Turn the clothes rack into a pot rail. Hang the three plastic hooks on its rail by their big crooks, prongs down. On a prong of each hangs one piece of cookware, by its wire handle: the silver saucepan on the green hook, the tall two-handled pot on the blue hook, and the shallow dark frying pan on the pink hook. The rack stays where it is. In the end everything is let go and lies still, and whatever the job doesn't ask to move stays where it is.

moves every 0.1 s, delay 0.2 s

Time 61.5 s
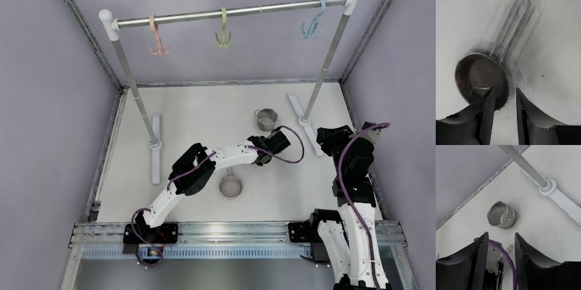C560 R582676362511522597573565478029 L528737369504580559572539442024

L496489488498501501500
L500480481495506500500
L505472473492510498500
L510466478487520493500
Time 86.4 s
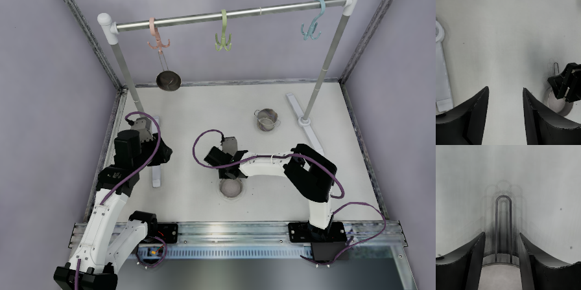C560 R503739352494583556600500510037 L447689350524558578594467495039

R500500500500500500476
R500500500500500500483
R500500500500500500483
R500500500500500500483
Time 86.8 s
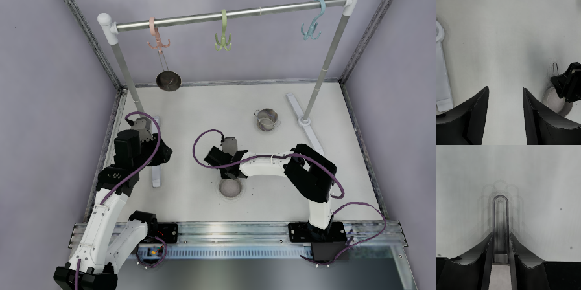C560 R503739352494583556600500510018 L447689350524558578594467495039

R504493498499499498490
R507487497499499496490
R506468501501496497490
R504449505504493498490
R503422512511489503490
R499400520517486509490
R502387524522484513490
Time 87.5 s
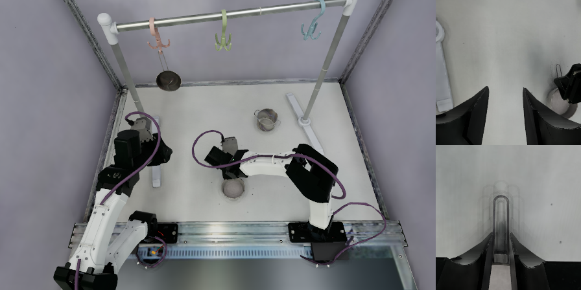C560 R505734351496583555599495515018 L447689350524558578594467495039

R507385525525482513490
R510388524525481513490
R509392522526479513490
R507393521526478514490
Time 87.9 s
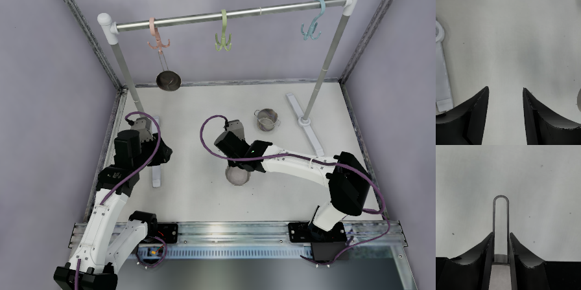C560 R508704358477569568595503530018 L447689350524558578594467495039

R504391520526477515490
R502386519527476516490
R501378518529476518490
R502374516530476519490
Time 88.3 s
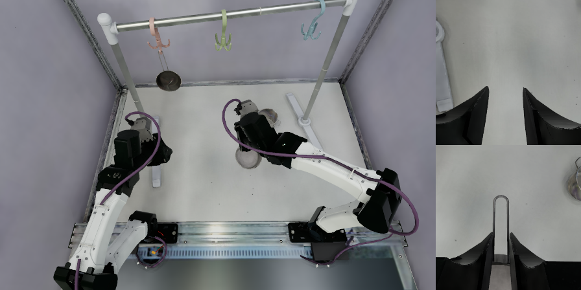C560 R513680364458553574588505546018 L447689350524558578594467495039

R504373513531476519490
R507374514531478518490
R509377513531480517490
R505389515528484514490
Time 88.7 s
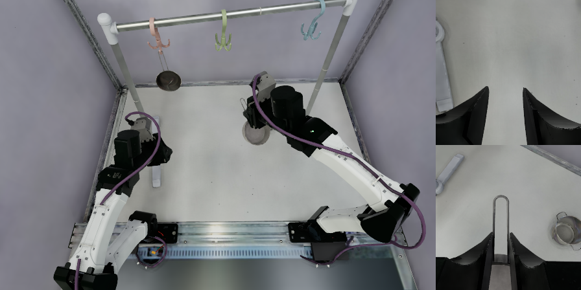C560 R517652373441530575579505561018 L447689350524558578594467495039

R499404518524487511490
R484428521517489507490
R476444522512491505490
R473455519510493505490
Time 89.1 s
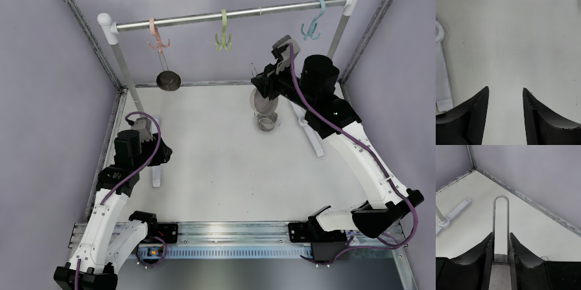C560 R519627382432508573573501568018 L447689350524558578594467495039

R475463515508495504490
R478469510507496503490
R478470506507496503490
R480473503506496503490
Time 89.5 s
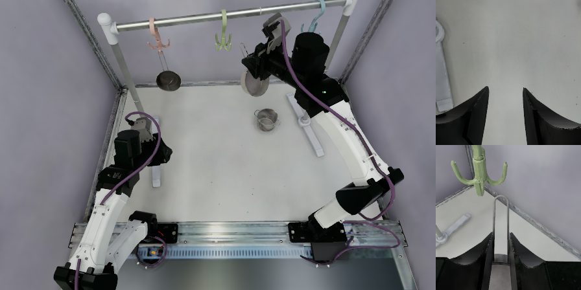C560 R512622392430506571572500570018 L447689350524558578594467495039

R482475502506497503490
R487475499506498504490
R491475495506498504490
R495475491506498504490
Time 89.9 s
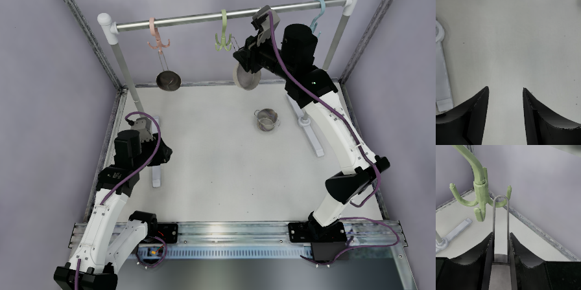C560 R506621396429505570570499572018 L447689350524558578594467495039

R497472490507498504490
R498472490507498504490
R498472490507498504490
R498472490507498504490
R498475491506499504490
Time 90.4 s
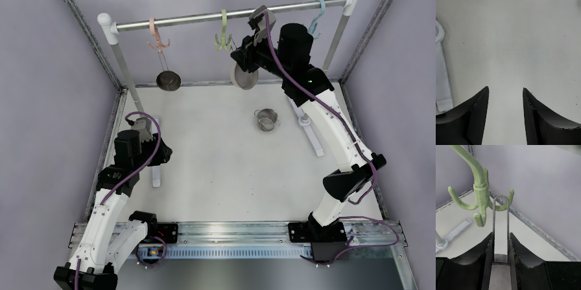C560 R506621397428505570570499572018 L447689350524558578594467495039

R498482493504499503490
R499489496503499502490
R501492498
R501494499
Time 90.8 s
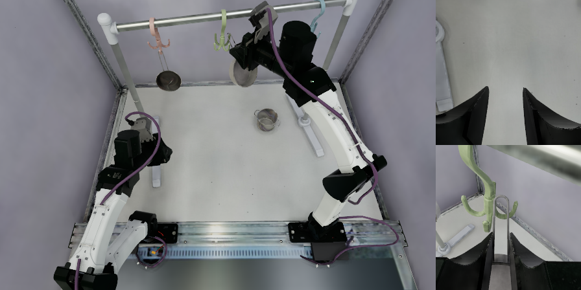C560 R505616395427501569569498573018 L447689350524558578594467495039

R502496499
R502497499
R502498499
R502499499
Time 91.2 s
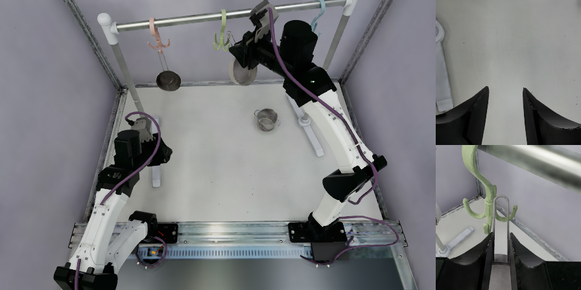C560 R505615395427500569569498573018 L447689350524558578594467495039

R502500499
R502500499
hold
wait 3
R500503500
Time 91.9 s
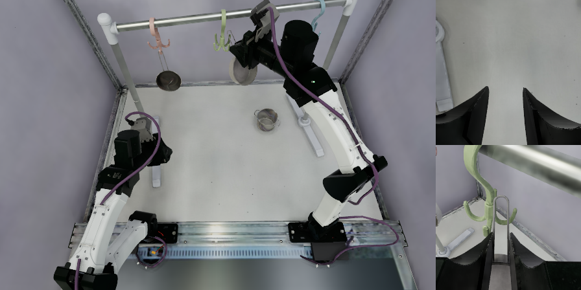C560 R505614394427499569569498573017 L447689350524558578594467495039

R499504501
R499505502
R499504502
R499504501
R499503501
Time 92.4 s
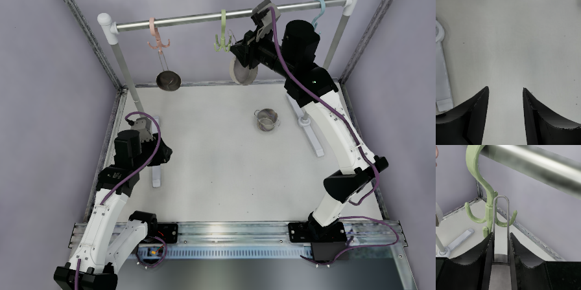C560 R505614394427499569569498573017 L447689350524558578594467495039

R499502501
hold
hold
R494496495502495501490
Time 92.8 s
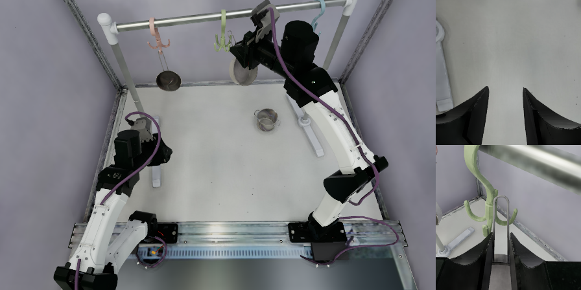C560 R505615394427499568568498573018 L447689350524558578594467495039

R488492489503490502490
R489492490503491502490
R491494493503493501490
R495496496502496501490
R497497498
R498498499
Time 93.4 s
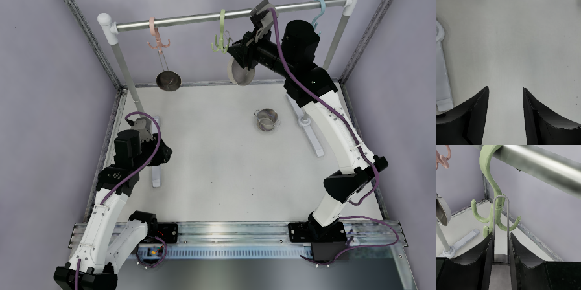C560 R503613392423497564564497577018 L447689350524558578594467495039

R498499499
hold
hold
hold
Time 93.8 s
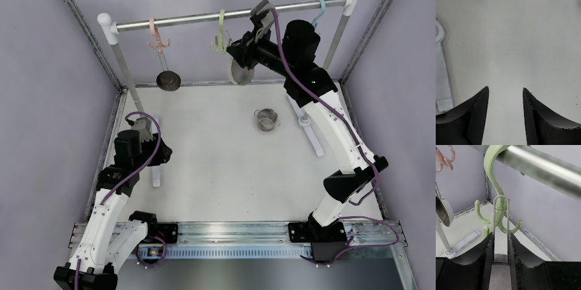C560 R502612392422496563563497578018 L447689350524558578594467495039

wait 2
R503502504499506500490
R506503507498512500490
R505503504497516500490
R502504500497519500490
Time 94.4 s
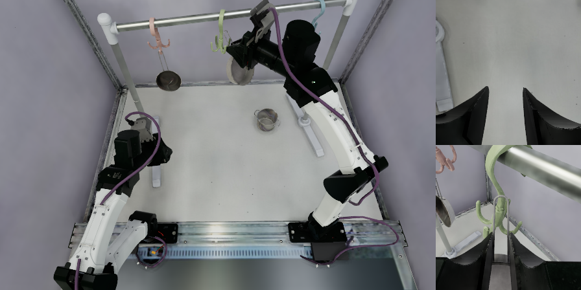C560 R503612392423496564564497577018 L447689350524558578594467495039

R499503495497517500490
R499502492497516500490
R503499493498513500490
R506499494498510500490
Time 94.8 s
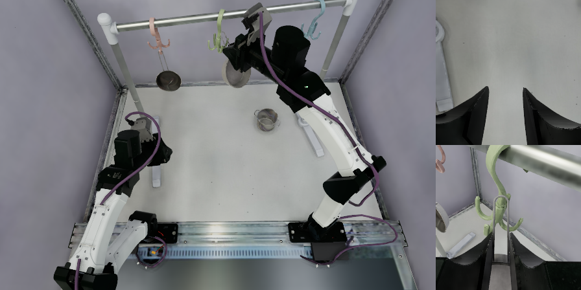C560 R499614391431497573573498569018 L447689350524558578594467495039

R508500496498508500490
R508500497498506500490
R507501497498504499490
R505502497498503499490
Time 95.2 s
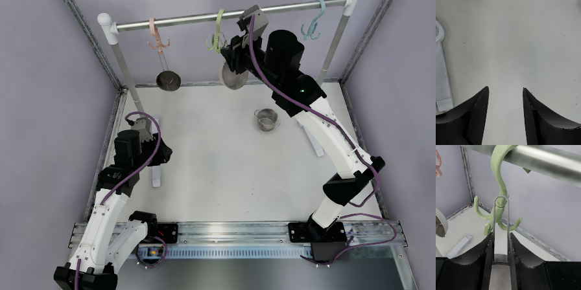C560 R499613391437496577577498563018 L447689350524558578594467495039

R505502496
R504501496
R504501496
R503500496
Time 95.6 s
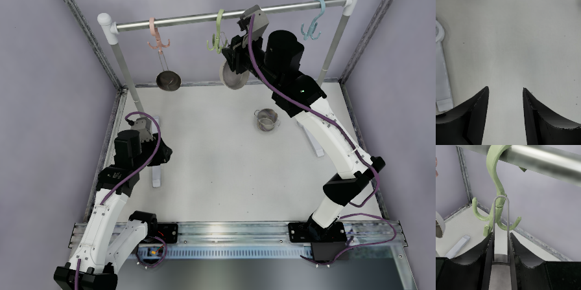C560 R500613391438497578578498562018 L447689350524558578594467495039

R502499498
hold
hold
hold
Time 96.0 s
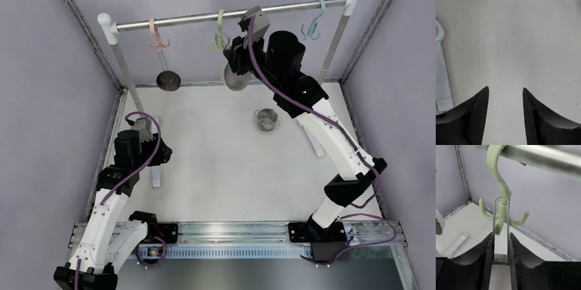C560 R501614390439498579579498561018 L447689350524558578594467495039

hold
hold
hold
R500499502
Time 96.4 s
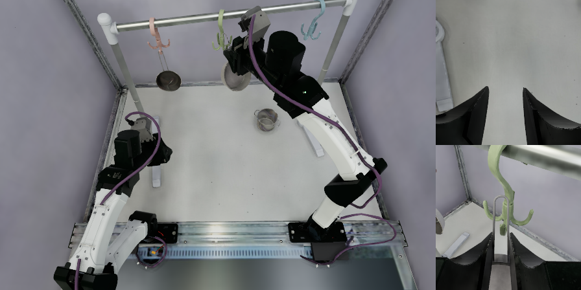C560 R501614390439499579579499561018 L447689350524558578594467495039

R501499504502501499490
R500503504500501498490
R500506505499501497490
R500510504497501496490
R500513504496501496490
R500514504496501495490
R499515504496501495490
R499516504496501495490
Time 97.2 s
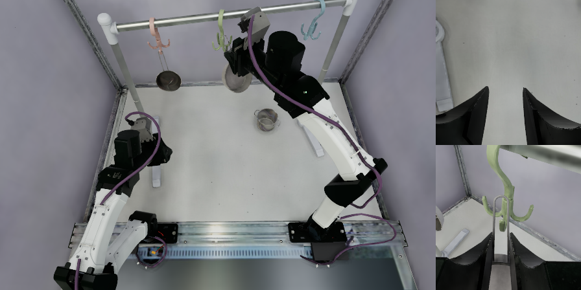C560 R502616389439502579579498561018 L447689350524558578594467495039

R499515503496501495490
R499516503495500495490
R499518502494500495490
R500519502494500495490
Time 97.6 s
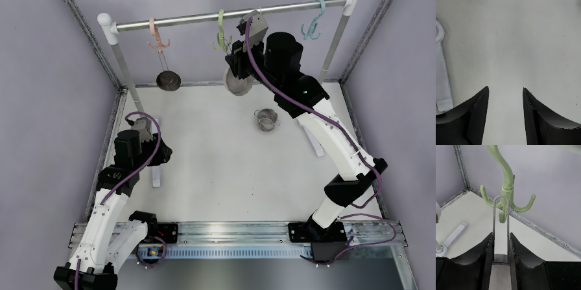C560 R502619389440507579580498561018 L447689350524558578594467495039

R500520502494500495490
R499517503495500496490
R498513504496500497490
R498510504497500498490
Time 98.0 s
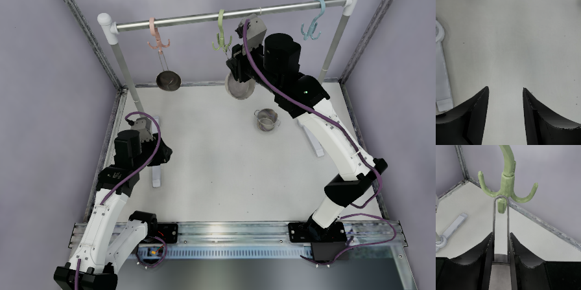C560 R503623388440514579579498561018 L447689350524558578594467495039

R498508505
R497506505
R497506505
R497505505
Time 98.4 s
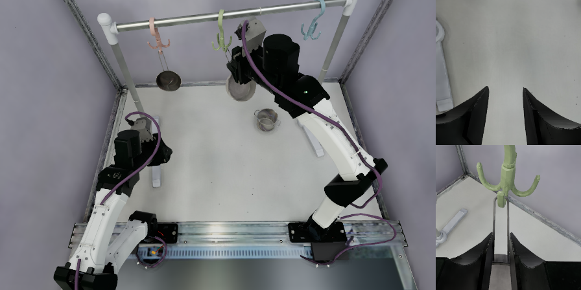C560 R503624388440515579579498561018 L447689350524558578594467495039

R498504505
R499502503
hold
R501498500
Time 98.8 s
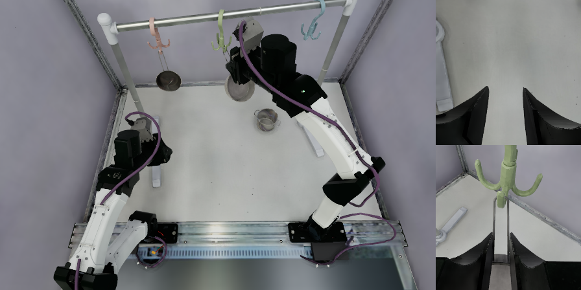C560 R502625389440517578579498561018 L447689350524558578594467495039

R502498500
R501498500
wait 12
R499489502506500504490
R497480505512500508490
R497482506516500511490
R498488505517500512490
R500490503518500512490
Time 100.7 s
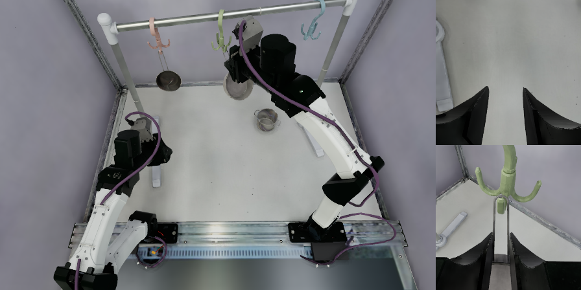C560 R501624390440510579580498561018 L447689350524558578594467495039

R500487503520500513490
R501485503521500513490
R501485503522500513490
R502486503521500512490
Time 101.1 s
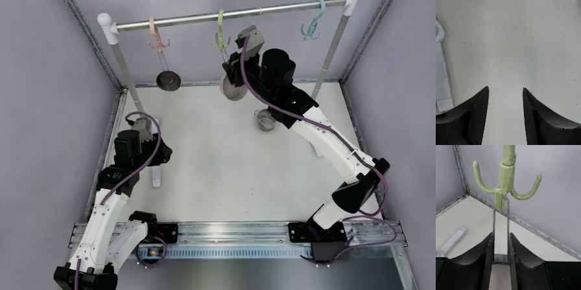C560 R500627391440495580580499560018 L447689350524558578594467495039

R502489502520500512490
R503494502517500509490
R503499502514500507490
R504500501511501504490
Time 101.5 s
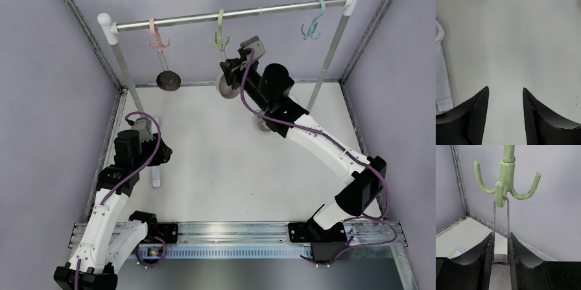C560 R498627393441478578580499560018 L447689350524558578594467495039

R503502501508501502490
R503502501506500501490
R503505501504500499490
R502508501502500498521
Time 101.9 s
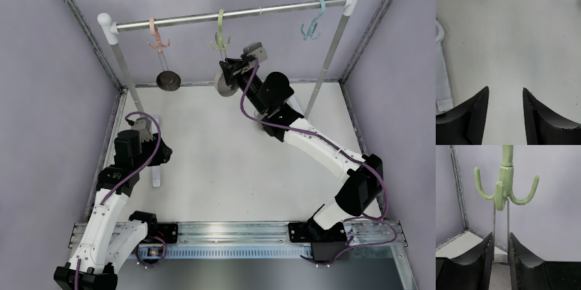C560 R498625393443468576580499560018 L447689350524558578594467495039

R502511502501500497521
R501512502500500497520
R501514502499501497500
R501514502499501496500
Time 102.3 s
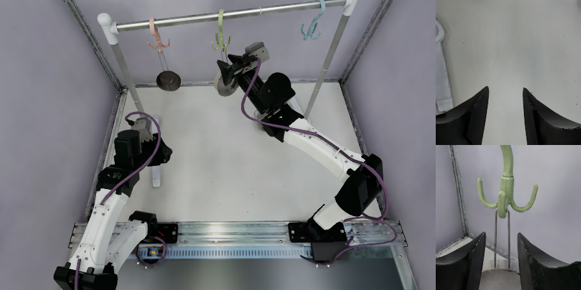C560 R498624393443466575580499560037 L447689350524558578594467495039

R501510501
R501504500
hold
hold
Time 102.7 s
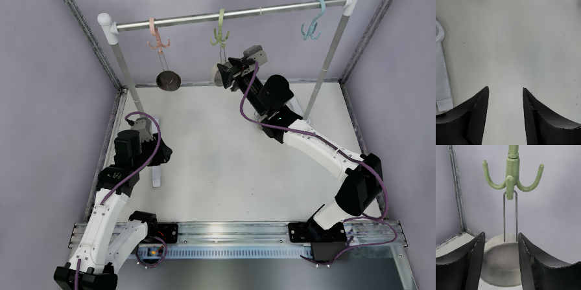C560 R499627394443468576580496559037 L447689350524558578594467495039

hold
hold
hold
hold
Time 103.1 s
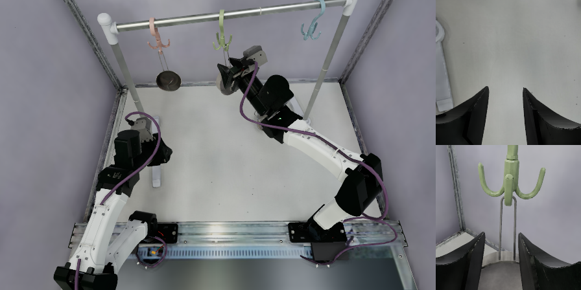C560 R499628394443468576580496559037 L447689350524558578594467495039

hold
hold
hold
R503501495
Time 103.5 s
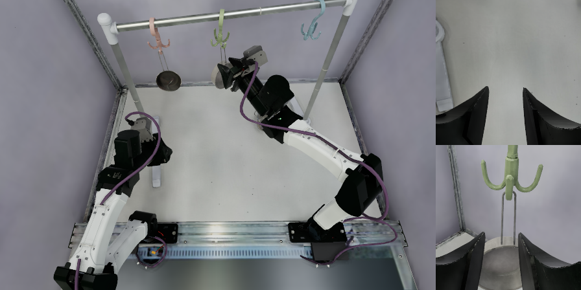C560 R499627394443468576580496559037 L447689350524558578594467495039

R507503490500499501500
R513512482499499499500
R517517475498498498500
R525527474496497494500
